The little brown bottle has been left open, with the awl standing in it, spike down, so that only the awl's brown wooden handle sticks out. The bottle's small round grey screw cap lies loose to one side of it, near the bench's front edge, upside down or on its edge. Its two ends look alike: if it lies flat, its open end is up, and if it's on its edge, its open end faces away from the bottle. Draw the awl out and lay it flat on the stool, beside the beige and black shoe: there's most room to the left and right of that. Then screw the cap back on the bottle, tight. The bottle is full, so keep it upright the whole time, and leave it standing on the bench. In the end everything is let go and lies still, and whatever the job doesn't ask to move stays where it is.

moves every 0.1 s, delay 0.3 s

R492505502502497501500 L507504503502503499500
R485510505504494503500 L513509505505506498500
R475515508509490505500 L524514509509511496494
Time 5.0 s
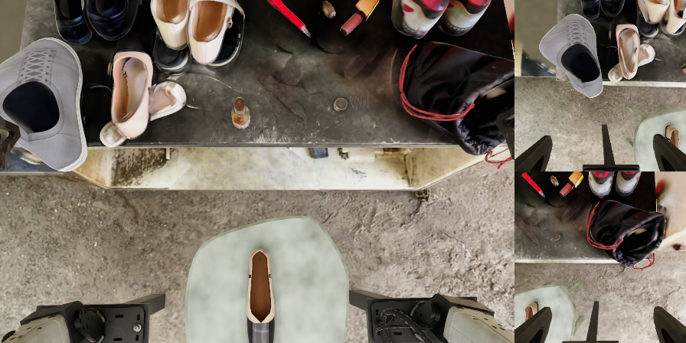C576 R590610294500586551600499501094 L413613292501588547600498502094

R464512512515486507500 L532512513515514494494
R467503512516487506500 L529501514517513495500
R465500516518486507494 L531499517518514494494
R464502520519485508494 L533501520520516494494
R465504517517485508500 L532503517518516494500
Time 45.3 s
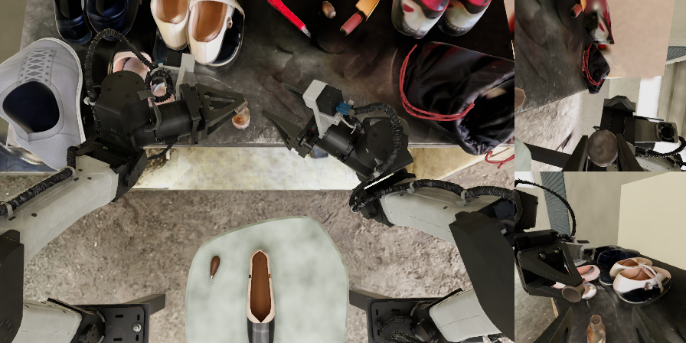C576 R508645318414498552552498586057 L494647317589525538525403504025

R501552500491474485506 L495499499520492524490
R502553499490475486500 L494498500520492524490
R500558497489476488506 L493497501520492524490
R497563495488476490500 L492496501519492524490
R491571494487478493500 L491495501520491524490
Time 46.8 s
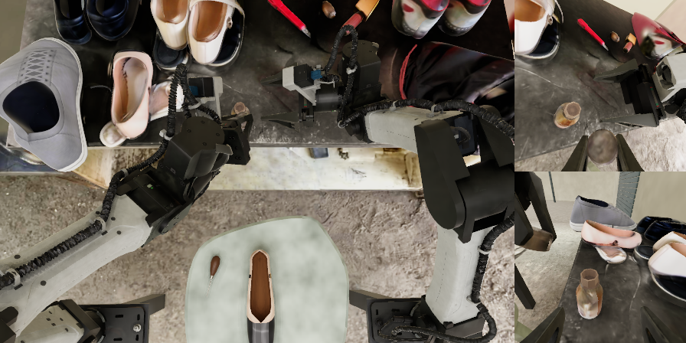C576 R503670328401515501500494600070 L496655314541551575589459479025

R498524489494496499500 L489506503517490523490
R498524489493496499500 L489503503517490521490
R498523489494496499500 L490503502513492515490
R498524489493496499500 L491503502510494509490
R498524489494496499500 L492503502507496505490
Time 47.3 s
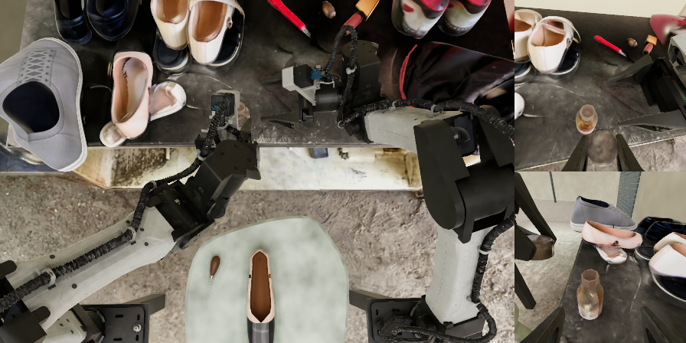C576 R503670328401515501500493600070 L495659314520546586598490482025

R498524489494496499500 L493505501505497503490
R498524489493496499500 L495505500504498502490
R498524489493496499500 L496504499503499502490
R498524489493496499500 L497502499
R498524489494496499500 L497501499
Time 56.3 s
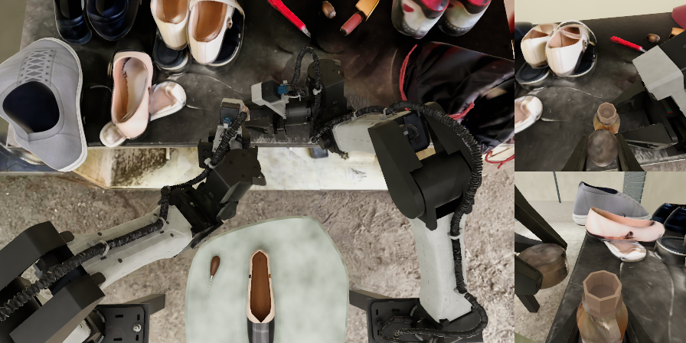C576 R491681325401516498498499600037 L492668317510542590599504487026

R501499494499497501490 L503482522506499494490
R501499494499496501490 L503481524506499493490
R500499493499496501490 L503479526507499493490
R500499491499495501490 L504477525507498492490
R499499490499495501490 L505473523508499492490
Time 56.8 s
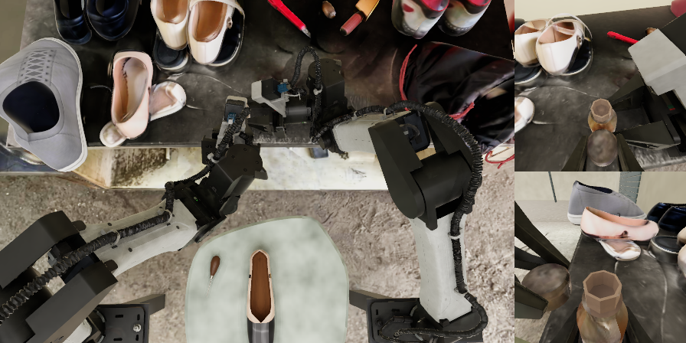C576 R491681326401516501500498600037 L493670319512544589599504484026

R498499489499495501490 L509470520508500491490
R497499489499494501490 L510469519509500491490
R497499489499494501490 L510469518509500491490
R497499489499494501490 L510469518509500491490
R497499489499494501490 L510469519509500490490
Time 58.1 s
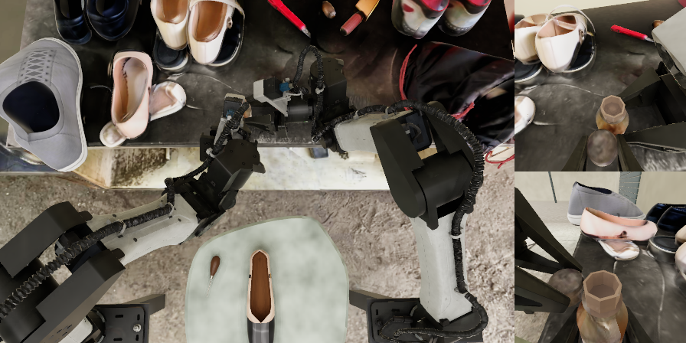C576 R491681326401516500500499600037 L491673321510545589599506485026

R498500492499497500490 L510466519509499490490
R498500492499497500490 L510466519509499490490
R498501492499497500490 L510466519509499490490
R498501492499496500490 L510466518509499490490
R496501491499496500490 L508468517509499490490
R496502489498496500490 L508469515509499490490
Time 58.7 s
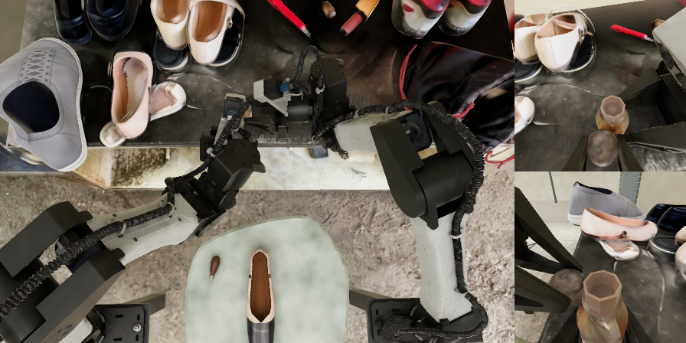C576 R492681327401516500500498600037 L491673321510546588599506485026

R496503488498496500490 L508470514509499490490
R496503488498496500490 L508469514509499490490
R496503488498496500490 L502480505508499491490
R496503488497496500490 L497491495507499492490
R496503488497496500490 L494497490506499493490
R496504488497496500490 L489492484505499494490
R497504490498497499490 L486487479504499496490
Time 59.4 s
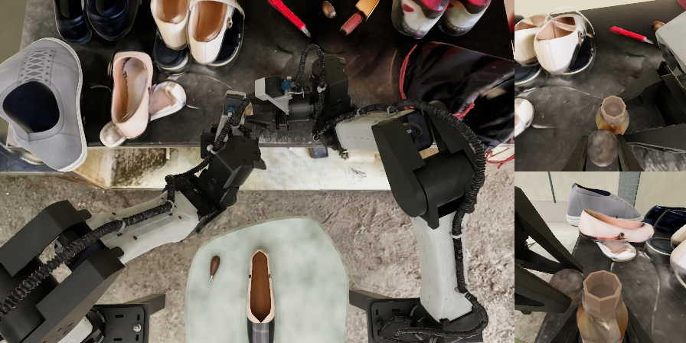C576 R492680327401515501500497600037 L491672321511545589599505485026

R499504492498497499490 L484477484502499498490
R502505496 L486468491
R503504499 L490463500
R503504499 L491466504
R503504501 L493474511497499502490
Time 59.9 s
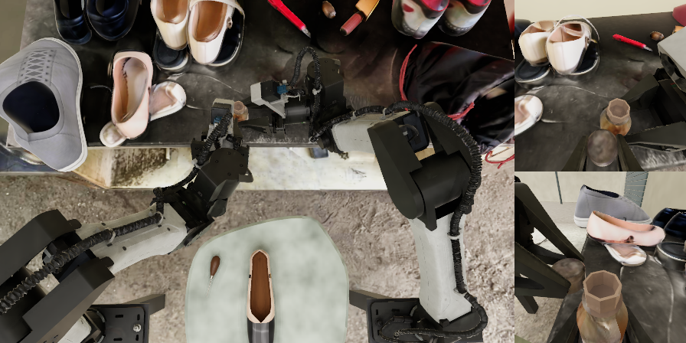C576 R490680324401515496496497600037 L488667318513538591599500486026

R503504503498503499490 L494483513496499503490
R504504503498503499490 L499499515496499504490
R504504503498503499490 L501510515496498504490
R504504504498503499490 L503519513495499504490
R503503504499503499490 L500530508494499505490
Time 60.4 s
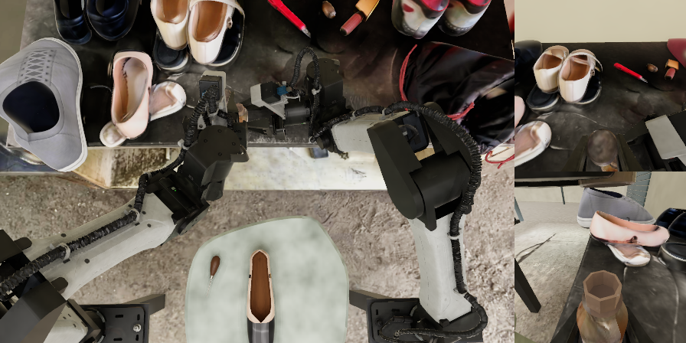C576 R490680323401514494494497600037 L488651326511532594599495490026

R503503505499503499490 L497530504495499504490
R503503505499503499490 L497525502496499503490
R503503505499503499490 L498518500497499502490
R503503505499503499490 L498515498
R503503505499503499490 L497515497
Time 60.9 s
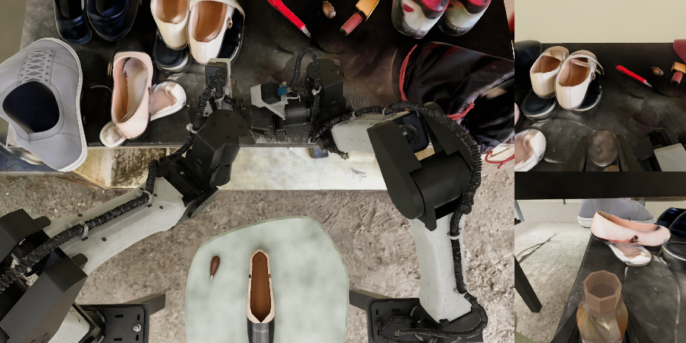C576 R490680323401514494493498600037 L489656331509534594600496492026

R503503505499503499490 L496518496
R503503505499503499490 L495521495497499502490
R503503504499503499490 L494523493497499502490
R502503504499503499490 L493522493496499503490
R501503503499502499490 L493522492496499503490
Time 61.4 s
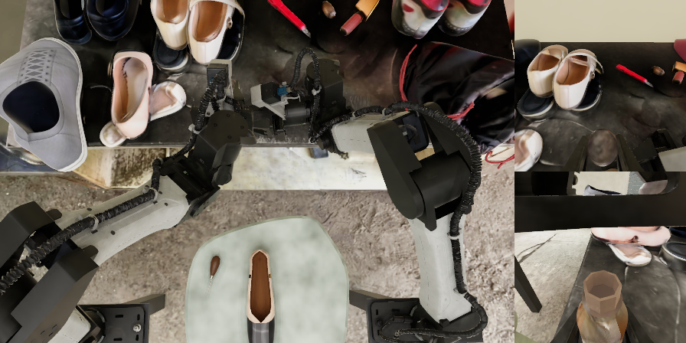C576 R490680323401514494493498600037 L489657331509533594600495492026

R501502503 L492522491495499504490
R501502502 L492523491495499504490
R501502502 L492524491494499504490
R501502502 L492523491494499504490
R501502502 L492523491494499505490
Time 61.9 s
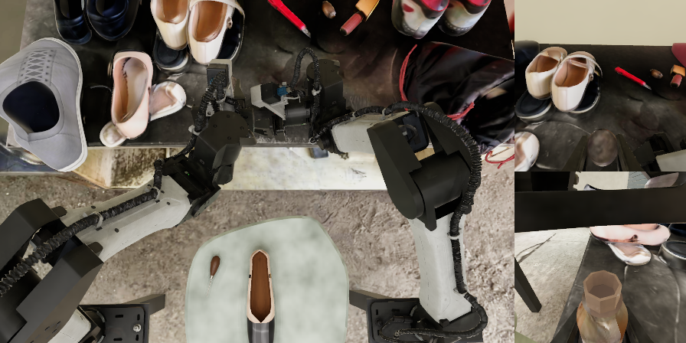C576 R490681323401514494494498600037 L490657332510531595599494492026

R501502502 L492524491494499505490
R501502502 L492524491494500505490
R501502501 L492523491494499505490
L492524491494499504490
L492524491494499504490
L492523491494499505490
L492523491494500505490
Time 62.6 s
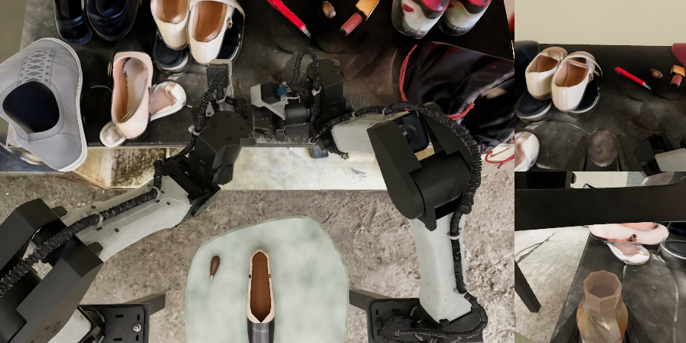C576 R490681323401515495495498600037 L490657332510531595599494492026

L492524491494500505490
L492523491494499504490
L492523491494499504490
L492523491494499504490
L492524491494500505490
L492524491494500505490
L493520492495500504490
L495517494496499503490
L495517494496499503490
L495516494496500503490
L495516494496500503490
L495515494496500503490
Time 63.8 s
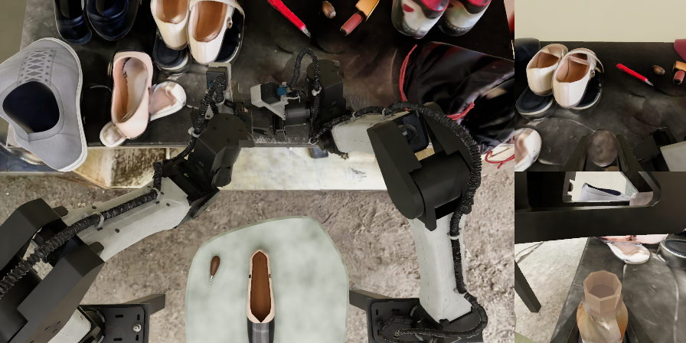C576 R490681323401515495495498600037 L489659331509532594600495492026

L495515494496500503490
L501516491496501503490
L505517489496502504490
L506517488496502504490
L507518488496503504490
L508517487496503504490
L507517487496503503490
L507516487496503503490
L505516488496502503490
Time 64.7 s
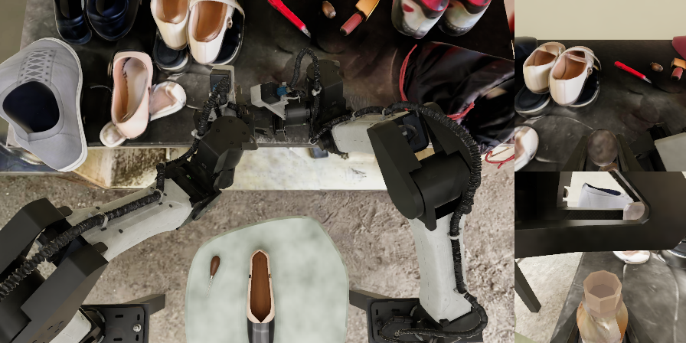C576 R490681323401515495495498600037 L491660330511533594599496490026

L506516488496502504490
L506516488496502504490
L504516489496502504490
L501515491496501504490
L500515492496501503490
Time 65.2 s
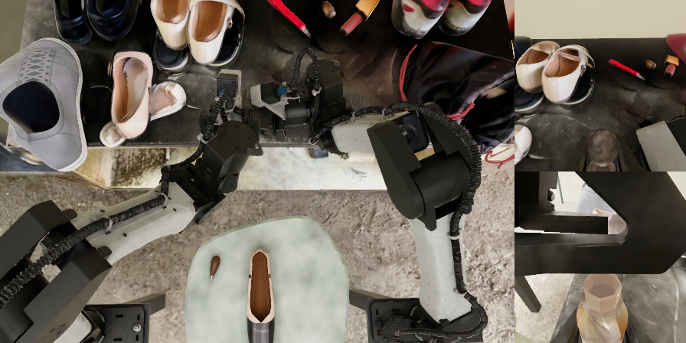C576 R490681323401515495495498600037 L494660328513533593599496487026

L500515492496501503490
L500515492496501503490
L500515492496501503490
L500515492496501503490
L499515492496501503490
L499512493497501503490
L499508496497500502490
L499505498
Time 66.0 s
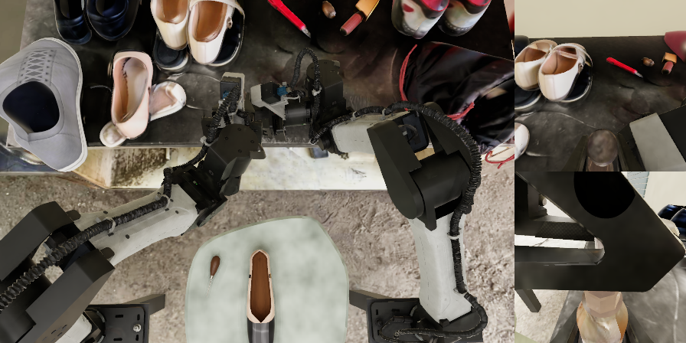C576 R490681323401515495495499600037 L494662327514535593599497487026

L499505498
L499504499
L499504499
L499503499
L499504499
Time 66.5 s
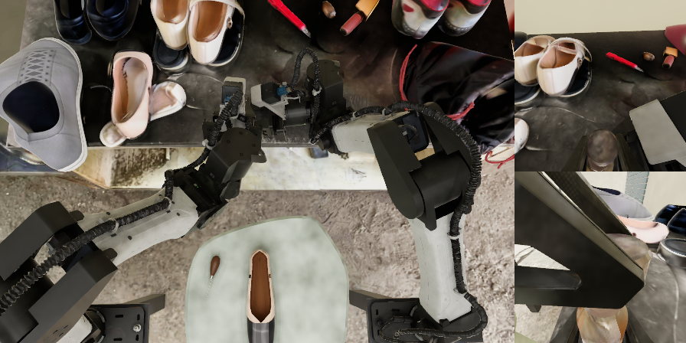C576 R490681323401515495495499600037 L494663326514536592599497486026

L499503499
L498503499
L499503499
L498503499
L499503499
L498503499
L498503499
L498503499
L498503499
L498506498498500502490
L497508498497500503490
L497508497497500504490
L496509497497500504490
L497510498497500503490
L497511498497500503490
L497514498497500504490
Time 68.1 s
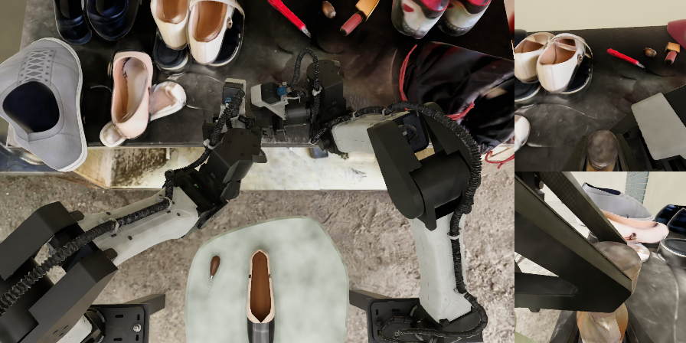C576 R490681323401515495495499600037 L494665325513538592599499486026

L498516498496500504490
L498520498496500505490
L497524498495500505490
L498516498497500504490
L498513498497500503490
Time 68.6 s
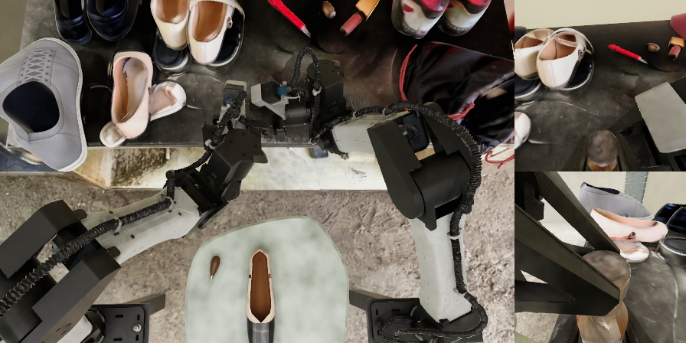C576 R490681324401515496495499600037 L494668325512541591599502487026

L498513498497500503490
L498513498496500503490
L498513498496500503490
L498513498496501503490
L498513498496501503490
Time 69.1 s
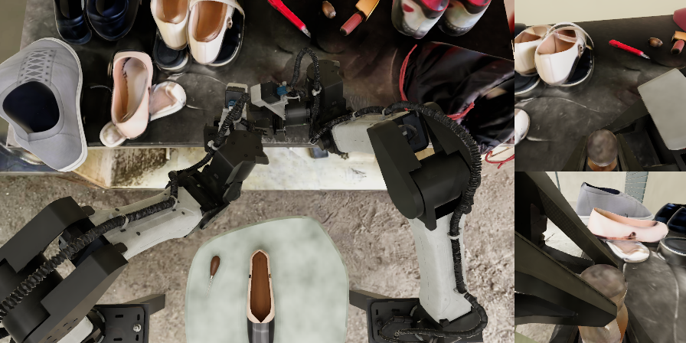C576 R490681324401515496495499600037 L494669325511540591599502487026

L498513498496501503490
L498513498496501503490
L498513498496501503490
L498513498497501503490
L498513498497501503490
L498513499498504502490
L497514499499507501490
L497515498498515501490
L496516497497522503490
L497516497496527504490
L497515495496529506490
L497513495496530506490
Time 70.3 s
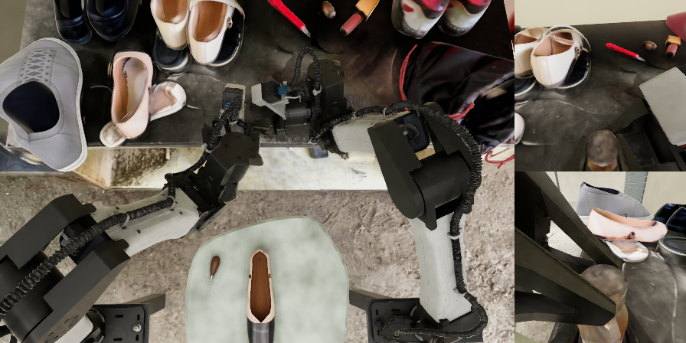C576 R491681324401515496496499600037 L494669325520537591598498479026

R499499498 L497512495497530506490
R498499497 L499510495497530506490
R497499496 L499508495498530506490
R497499496 L498509495498529506490
R497499496 L498508495499529506490
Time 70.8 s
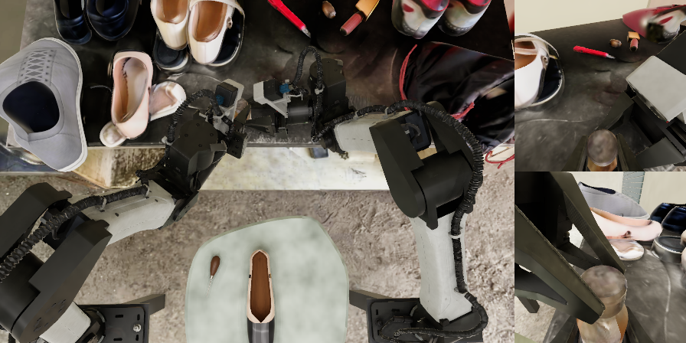C576 R491681325401515498498499600037 L495669326551536578584497446026

R497499496 L498510495499529506490
R497499496 L498511495499529505490
R498499497 L497511495498528505490
R498499497 L497512494498528504490
R498499496 L497512494498527504490
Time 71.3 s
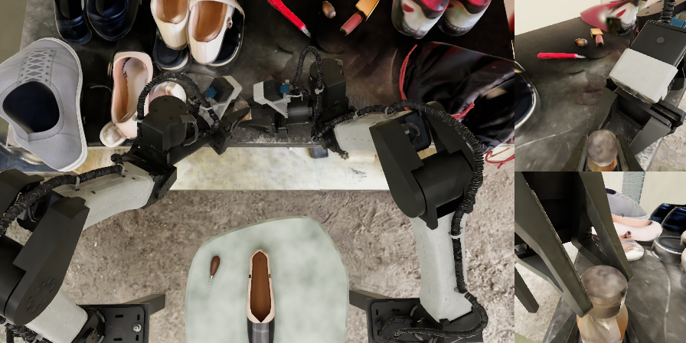C576 R491681325401515498497499600037 L495669325574537556560499420026

R498499496 L496512494498527504490
R497499496 L496512494497527504490
R497499496 L496513493497527504490
R497499495 L495513492497527503490
R497499494 L494513491497527503490
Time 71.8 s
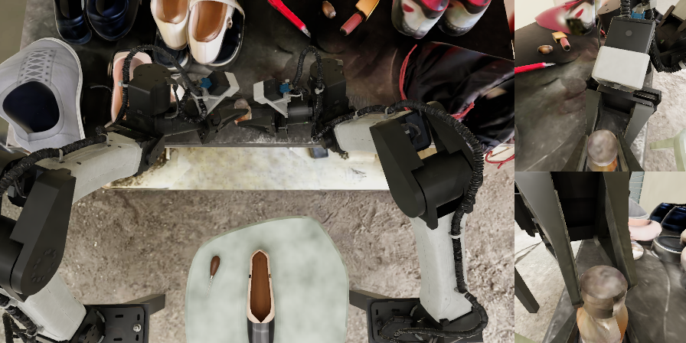C576 R492681325401516498498499600037 L495669325589537527529500404026

R496499493 L493513490497523503490
R496499490500496501490 L500500500500500500490
R495499488500494501490 L500500500500500500490
R495499488500494501490
R495500489499495501490 L498500504
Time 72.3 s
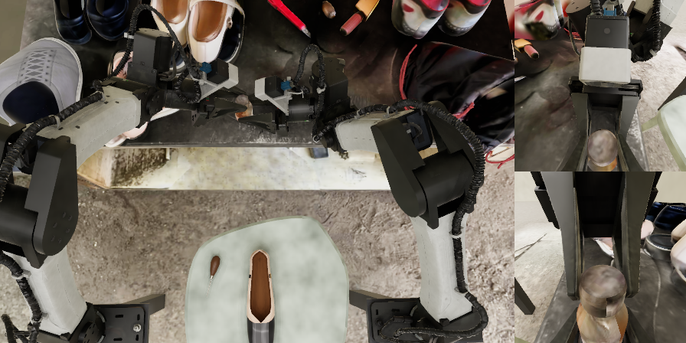C576 R492681327401516502502499600037 L495669326593538502503500400025

R495499489500495501490 L499500503
R496499489500495501490 L499500504
R498500495500498500490 L500500503500499501515
R500500500500500500490 L499500504500499501515
L499499504500499501511
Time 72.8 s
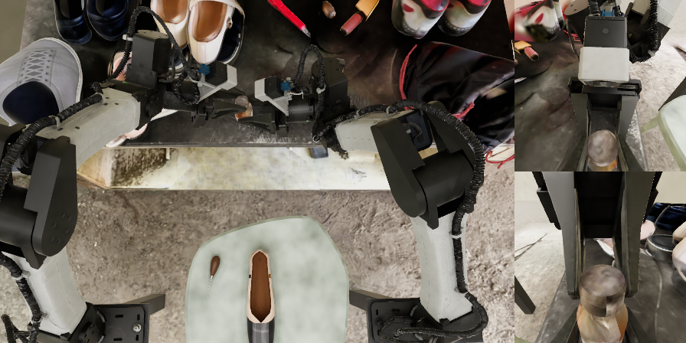C576 R492681327401516501501499600037 L495669326593537504504500400025

R501501502 L500494503
R501501502 L493481503502500499506
R501501502 L486471502503501499506
R501501502 L477460501503501499508
R501500502 L470448503506501498505
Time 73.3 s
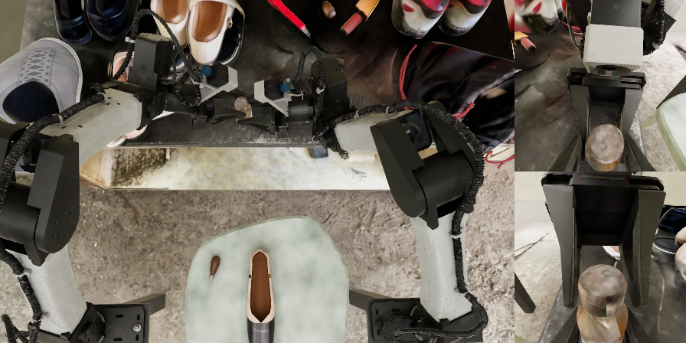C576 R492681326401515500499497600037 L495672325592539503505497400041

L477446503508502496500
L476440499510503495500
L475439496509504495500
L473441494508504495500
R500501502499501500534 L473442496509504495500
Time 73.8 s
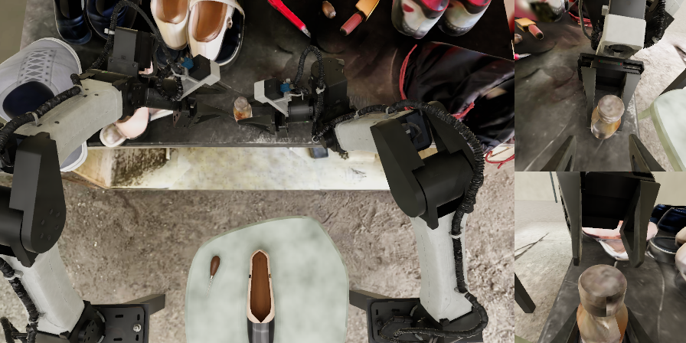C576 R492681326401515500499497600037 L485668326590543504508492401049

R500500501499501500534 L477445493508504495500
R500500501499501500522 L488452492508505495500
L495458492508505494500
R500495502501501500500 L500461493508504494500
R500490503 L501462495509503494500
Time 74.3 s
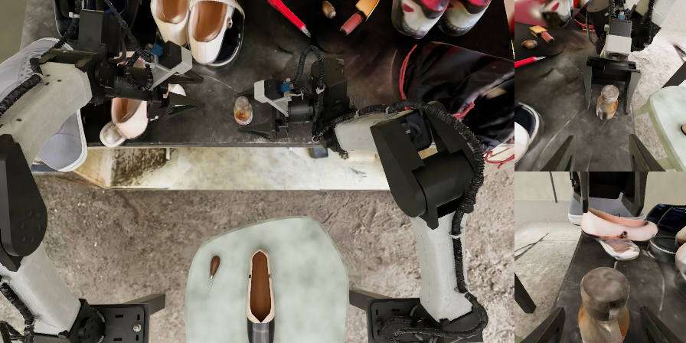C576 R492681326401515500499498600069 L475661327590543504508492401049

R499485504503501501500 L501462497509503494500
R499481504504501502500 L501462498509503494500
R499476505505501502500 L501462498509502494500
R499471505506501502500 L501462499509502494500
R505462505505501500500 L501462499509502494500
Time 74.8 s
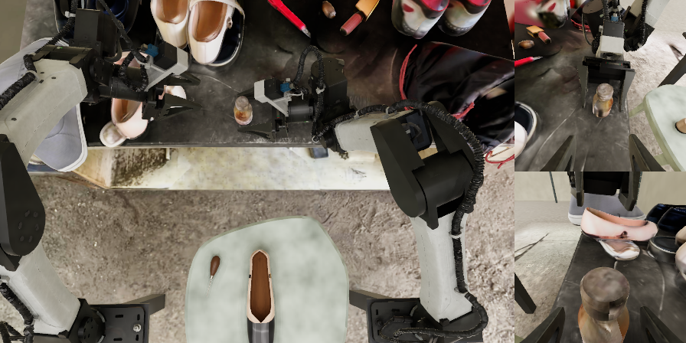C576 R492681326401515500499498600070 L475660325590543502507492401049

R511454504504501497500 L501462499509502494500
R517448502503501494500 L501462499509502494500
R522451501501501493500 L501462499509502494500
R523461500499501492500 L501462499509502494500
R520472498498500492500 L501465500509502495500
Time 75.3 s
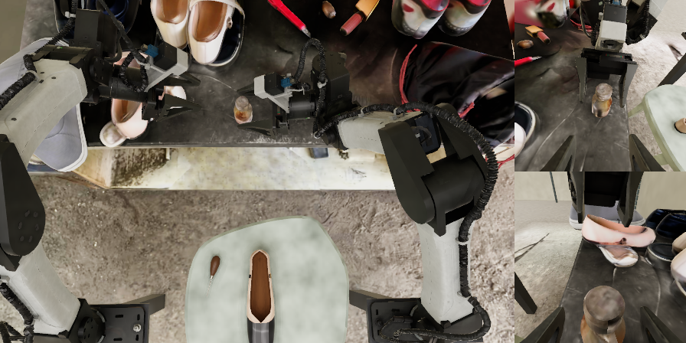C576 R493672327401517500499496600070 L475660325590543502506491401049

R516477497498500493500 L500474500507501497500
R513475498500499494500 L500487500504501498500
R511472499501500496500 L499498500
R509470502503500497500
R507473502504500498500
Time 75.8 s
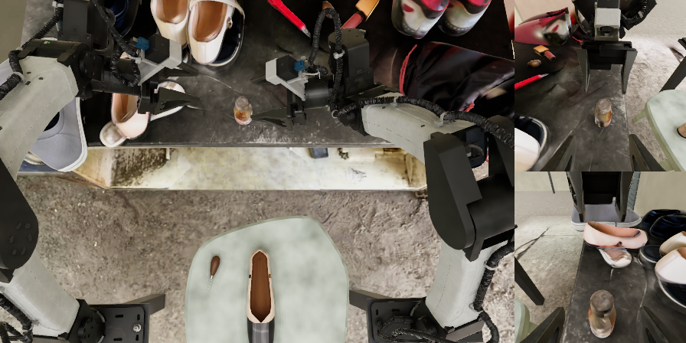C576 R500665326403526499500501600070 L475651325592538504505499400049

R507474502504500498500
R507474502504500498500
R508471503504501498500
R508469504505501498500
R506471504506501499500
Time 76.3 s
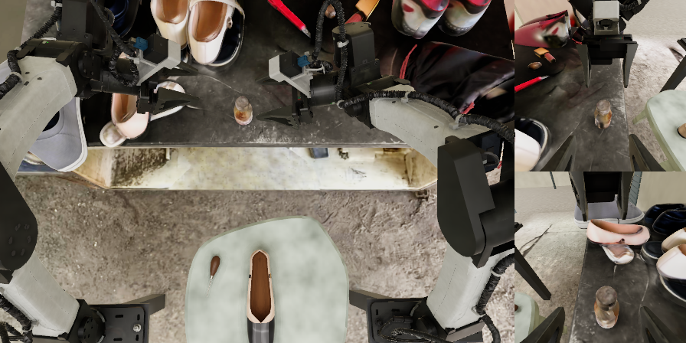C576 R502663325404529498499504600070 L475651325593538504504500400049

R505474504506500500500
R504477503505500500500
R503478504505500500500
R503478504505500500500
R503478504506501501500
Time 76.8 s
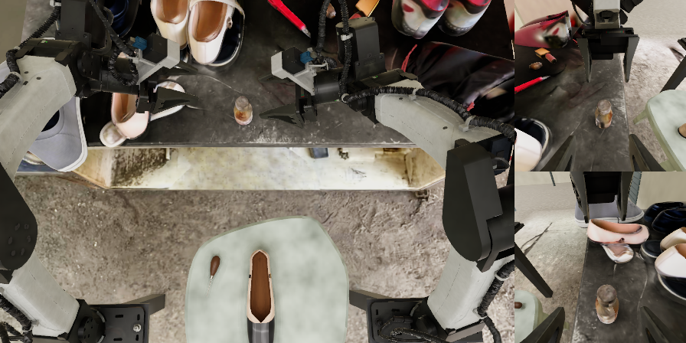C576 R503660325405531498499504600070 L475650325593538504504500400049

R503479504505501501500
R503479504505501501500
R503479504506501501500
R503479504506501501500
R503479504506501501500
R503479504505501501500
R503479504505501501500
R502481503505500501500
R502483503504500501500
